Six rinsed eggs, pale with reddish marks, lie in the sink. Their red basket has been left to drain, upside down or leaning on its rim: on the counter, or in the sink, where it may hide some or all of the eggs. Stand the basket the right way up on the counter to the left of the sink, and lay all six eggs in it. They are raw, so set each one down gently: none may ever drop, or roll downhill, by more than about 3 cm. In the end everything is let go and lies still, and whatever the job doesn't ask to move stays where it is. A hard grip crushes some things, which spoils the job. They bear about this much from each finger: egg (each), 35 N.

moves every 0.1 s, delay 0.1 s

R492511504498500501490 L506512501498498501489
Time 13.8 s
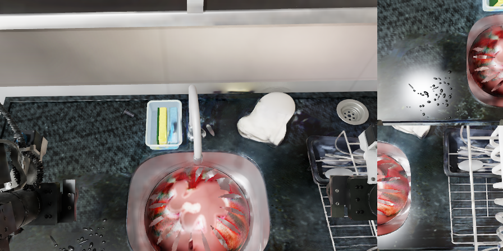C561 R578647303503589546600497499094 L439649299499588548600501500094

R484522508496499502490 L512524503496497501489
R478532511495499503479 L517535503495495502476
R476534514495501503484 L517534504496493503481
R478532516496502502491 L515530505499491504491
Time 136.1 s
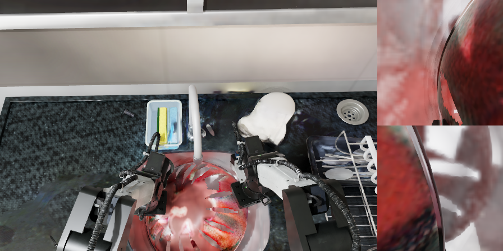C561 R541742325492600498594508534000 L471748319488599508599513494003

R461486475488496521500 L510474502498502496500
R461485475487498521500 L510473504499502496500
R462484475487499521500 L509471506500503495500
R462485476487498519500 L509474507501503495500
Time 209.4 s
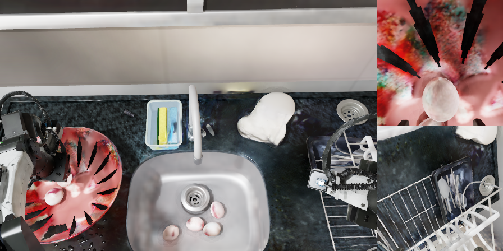C561 R577648302503588548525453585056 L419706333500597526600501493052

L545449473499517501500
L554447467498518501500
L553448467500517501500
L547454467500515501500
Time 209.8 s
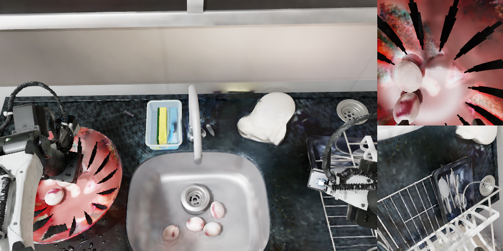C561 R577648302503588548525453585056 L432693328503596526598503478052

L540465467499512501500
L528477472497509501500
L529481471497509501505
L531482469498509502505
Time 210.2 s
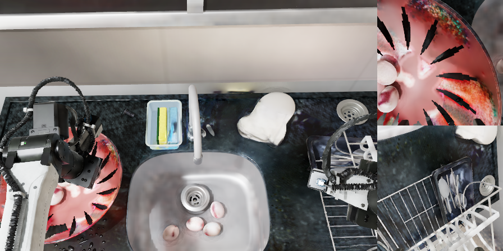C561 R577648302503588548525453585056 L445684323506596527594503466053

L537480467498511502500
L529482470499508502500
L527488470498507502500
L528496468497507502500
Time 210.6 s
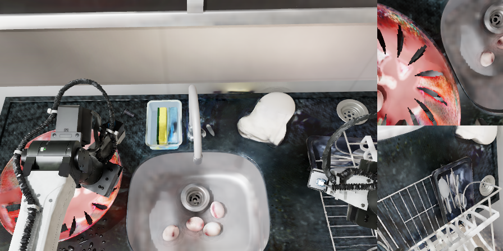C561 R577648302503588548525453585056 L456679319509596527589504455056

L535499465497509503500
L527497470498507502500
L522502473499507502506
L520510474499507503506
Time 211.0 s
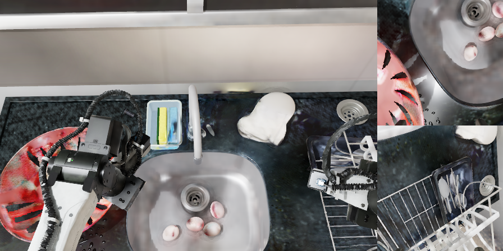C561 R577648302503588548525453585056 L468681312511597523584503446057

L524518473499509503500
L521511482501508502500
L516513490503507501500
L514518495504507501500
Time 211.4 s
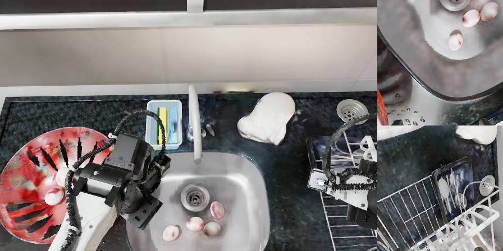C561 R577648302503588548525453585056 L476688304511598516578501437061

L516528492503509501500
L514520494504508501500
L510523500504508500500
L508527503504509500500
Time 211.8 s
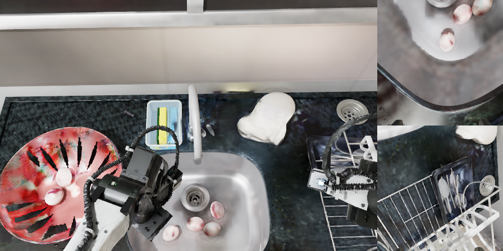C561 R577648302503588548525453585056 L481697301511598514573501432061

L508537502502511501500
L508532501501510501500
L508533503502511501500
L507534505502511500500
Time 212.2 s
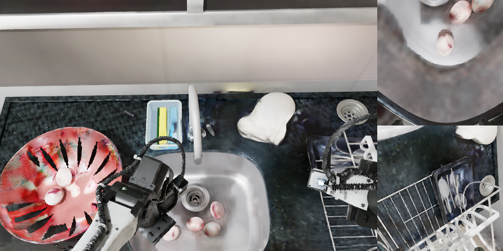C561 R577648302503588548525453585056 L482708301511599512569501427061

L507540504501513500500
L506533502501511500500
L507532502501511499500
L509530504502511499500
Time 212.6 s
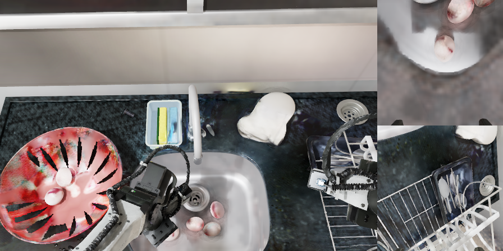C561 R577648302503588548525453585056 L483720301510599510563501422061

L509533503501512499500
L508531501500511499500
L507520500501509498500
L507515500501508498500
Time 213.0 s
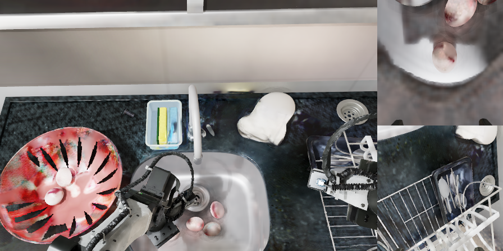C561 R577648302503588548525453585056 L484730303510599509558501418061

L506513499501507498500
L505514497499507499500
L504514495499507499500
L504512495499506499500
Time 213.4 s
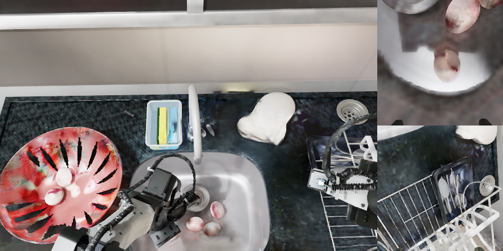C561 R577648302503588548525453585056 L485734304511599510554502416062

L504511495499506499500
L504510494498506499500
L504511493498506499500
L504508493498505499500
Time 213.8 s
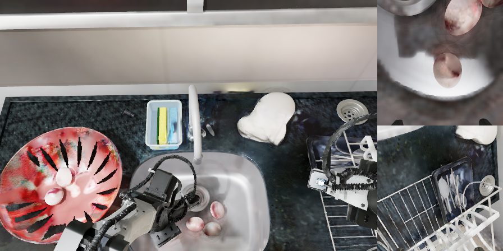C561 R577648302503588548525453585056 L485737305512599509552502415061

L504505494499505499500
L503502493499504499500
L502502493499504499500
L502502492498504499500
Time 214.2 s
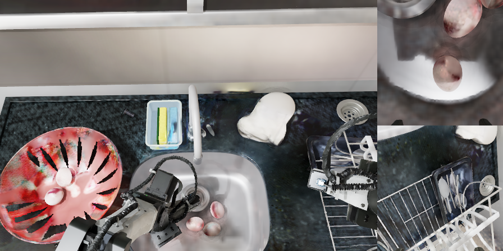C561 R577648302503588548525453585056 L486739305512599509551502414061

L502502492498504499500
L502501493498503499500
L501501495
L500500497
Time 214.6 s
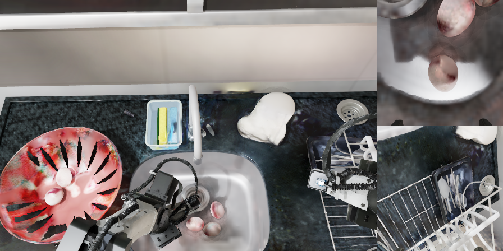C561 R577648302503588548525453585056 L486739304513599508549501413062

hold
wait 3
L502513501500497500500
L504527502500495500500
L505541502499494500500
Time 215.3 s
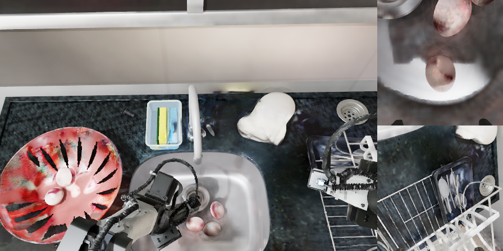C561 R577648302503588548525453585056 L486741303514599507548500412062

L507546504500493500500
L506533508502493499500
L507525511504494499500
L507521513504495499500
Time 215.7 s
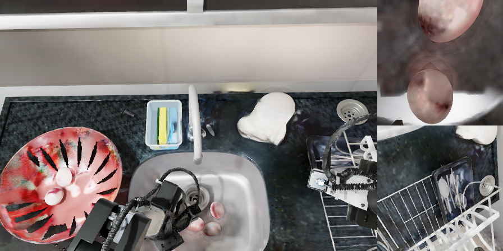C561 R577648302503588548525453585056 L487754301512599504551497414062

L506521511503496499500
L505520510503497499500
L506510513504497499495
L506504514505497499495
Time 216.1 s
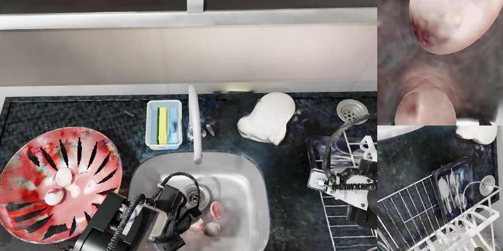C561 R577648302503588548525453585056 L488761301512599503552497414061

L506500513504497499493
L504500512503497499493
L503500510502497500493
L503500510502497500493
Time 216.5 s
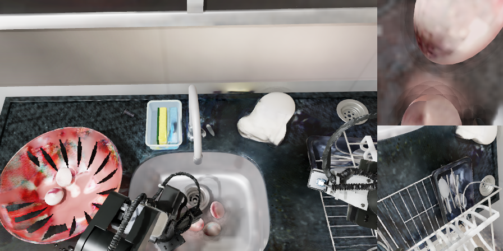C561 R577648302503588548525453585056 L488761302513599505552498414051

L503500509502498500493
L501500506502498500493
L500501503501499500493
L499501501501500501493
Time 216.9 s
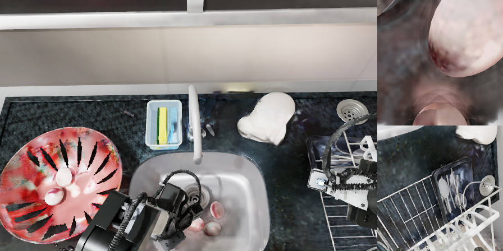C561 R577648302503588548525453585056 L489761304514599507554499416041

L499501500500500501493
L499501500500500501495
L499501500500500501495
L498486499500500501506
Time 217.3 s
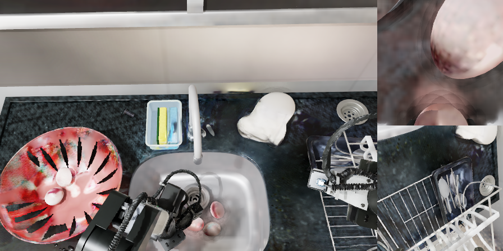C561 R577648302503588548525453585056 L489761304514599507554499416039

L497471498
L495447498500497500500
L494426498501493500500
L491414496501489500500
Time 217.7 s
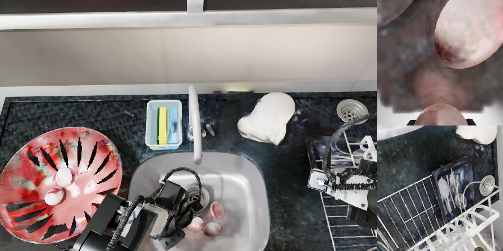C561 R577648302503588548525453585056 L489754305513599509555500416039

L486416489498486501500
L480422483495484502500
L479423483494484502500
L476421484495483502500
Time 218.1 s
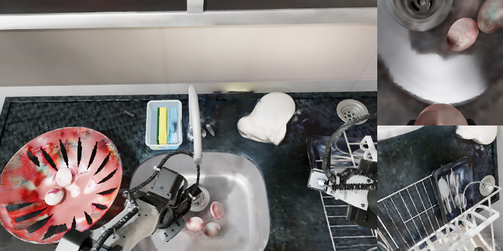C561 R577648302503588548525453585056 L489729306514598514564502423039

L473420485496482502500
L469421484497482501500
L467422483497482501500
L462424483496482501500
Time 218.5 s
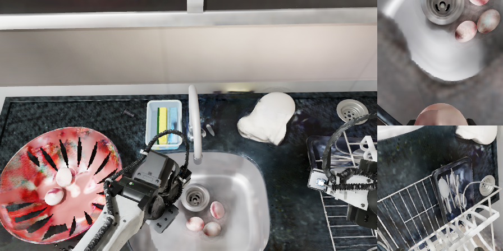C561 R577648302503588548525453585056 L484706307512598518575502434039

L459425483497482501500
L450432483497481500500
L443437482497481500500
L443455484496482500500
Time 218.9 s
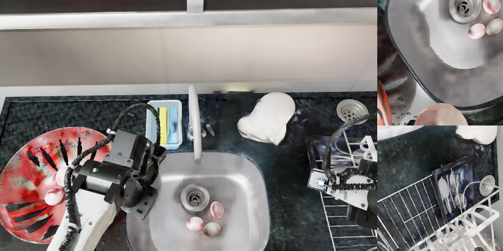C561 R577648302503588548525453585056 L473685308510597521586502449039

L448470485496485500500
L453482486496488500500
L467486487497493500500
L468494492498494500500
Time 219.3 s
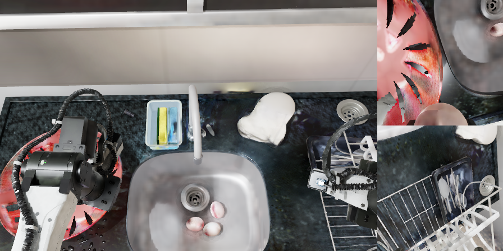C561 R577648302503588548525453585056 L456677308505598520595502468039

L467503495498494500500
L460510498497493499500
L468510498498495499500
L472515498498496499500
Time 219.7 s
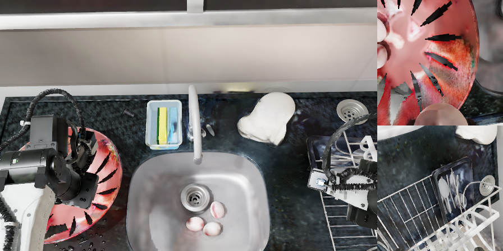C561 R577648302503588548525453585056 L444678308502598518598502478039

L473519500500496499500
L468525501499494499500
L473522501500495499500
L474523503501495499500
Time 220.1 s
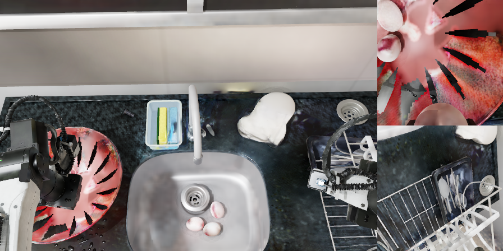C561 R577648302503588548525453585056 L435684308501599515599501486039

L476523503501495499500
L474524503501494499500
L476523502501495499500
L484515500501497499500
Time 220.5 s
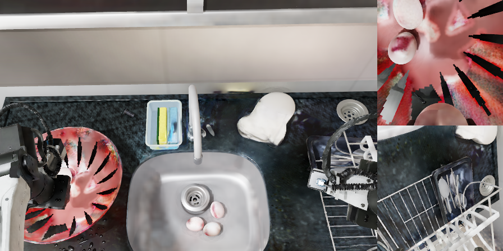C561 R577648302503588548525453585056 L427692310500599514600501494039

L489513500501497499500
L493512499501497499500
L494514497501497498500
L494514496500496498500
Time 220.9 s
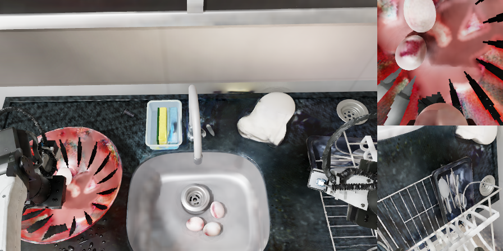C561 R577648302503588548525453585056 L424696311500599514600501497039

L494512497500496498500
L495511498500496498500
L495510497500496498500
L495510495500495499500
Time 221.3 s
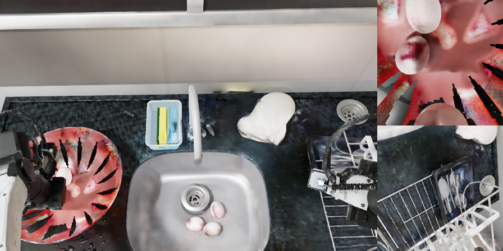C561 R577648302503588548525453585056 L423699311500599514600500499039

L496508495500496499500
L497506495500497499500
L497503495
L497503495
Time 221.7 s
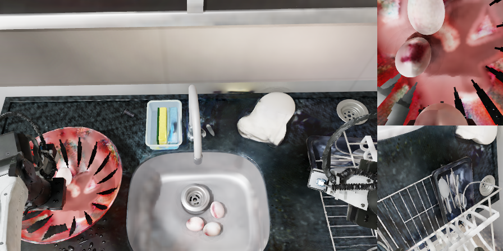C561 R577648302503588548525453585056 L422701311500599514600500502039

L497503494
L498503494
L498502494
L500499497
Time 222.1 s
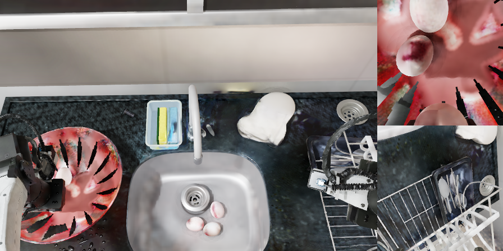C561 R577648302503588548525453585056 L421702310500599513600500503039

L500497499
L501497500
L501497500
L501497500
L501496501
L501496501
L501496501
L500496501
L500496501
L500497500
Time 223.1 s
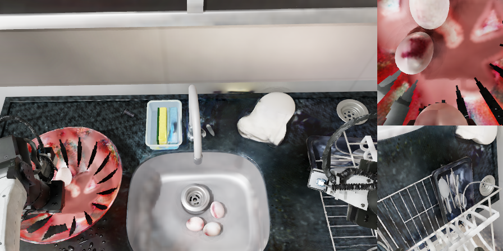C561 R577648302503588548525453585056 L421703310500599513600499503039

L500498500
hold
hold
hold
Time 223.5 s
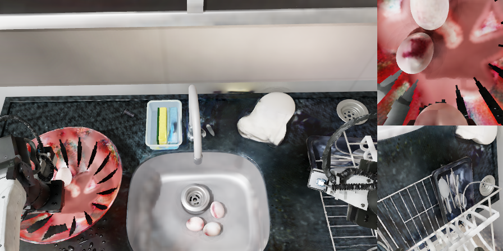C561 R577648302503588548525453585056 L421702310500599514600499503039

hold
L499512500
L498524500
L498533500
L497534501
L496531504
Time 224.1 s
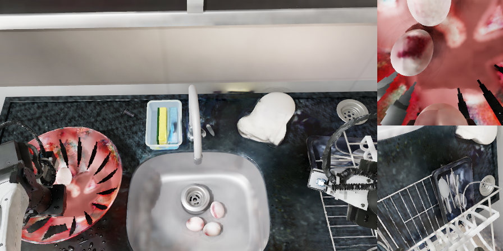C561 R577648302503588548525453585056 L421706309500599514600499504039

L497530505
L498529504
L500528503
L500525502
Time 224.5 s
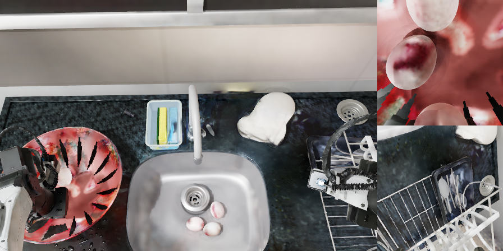C561 R577648302503588548525453585056 L420712309499599516600500505039

L500521501
L501521500
L501522499
L501524498497501498500
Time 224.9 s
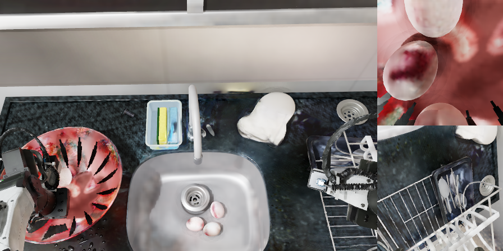C561 R577648302503588548525453585056 L420714310499599517600500505039

L502523498497501498500
L501520498497501499500
L501516499497501499500
L501515499497501499500
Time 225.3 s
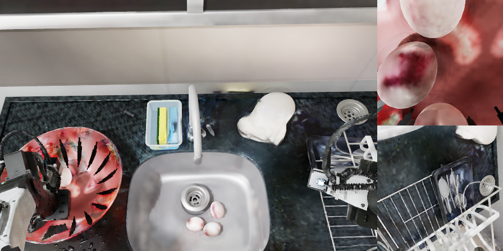C561 R577648302503588548525453585056 L420717310499599517600500505039

L502515498497501499500
L502515498497501499500
L502513497497501499500
L501507498
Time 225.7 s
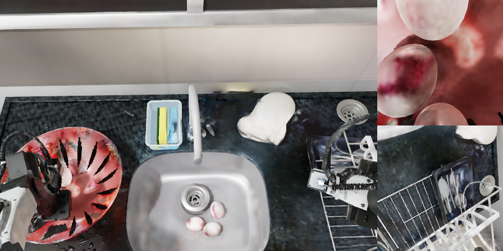C561 R577648302503588548525453585056 L420719310500599515600499505039

L501502500
L501502499
L501502499
L501502498
L501502498
L501502498
L501501498
L500501498
L500501498
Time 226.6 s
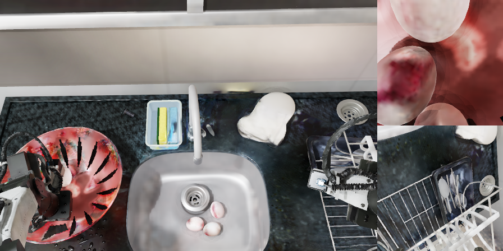C561 R577648302503588548525453585056 L420720310500599515600499504039

L500501498
L500501498
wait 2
L500501499499500500514
L500501499499500500513
L500500499500500500508
L499498500
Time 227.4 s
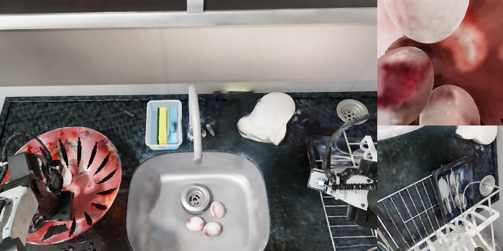C561 R577648302503588548525453585056 L420721310501599515600499504051

L499498500
L500498500
L500484499
L499470498
L500448499500503501500
L501427500501506502500
